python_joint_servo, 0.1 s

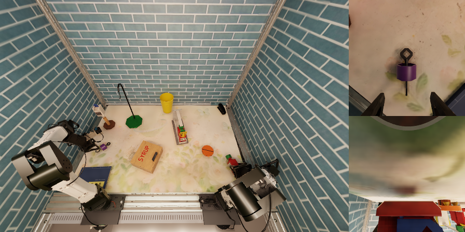R joints -65 76 28 -33 -39 103, 179 -439 33, 63 15 -76, -25 97 -1, 46. L joints 35 101 73 -60 20 81, 298 441 87, 23 -26 -94, -73 -68 1, 63. Camera -58 -60 801, 64 -1 -77, -1 -100 1
right.servo_j([-1.137, 1.329, 0.495, -0.579, -0.686, 1.798])
right.gripper.move(0.046)
left.servo_j([0.605, 1.759, 1.276, -1.048, 0.345, 1.419])
left.gripper.move(0.063)

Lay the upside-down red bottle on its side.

right.servo_j([-1.147, 1.348, 0.442, -0.523, -0.724, 1.795])
right.gripper.move(0.035)
left.gripper.move(0.062)
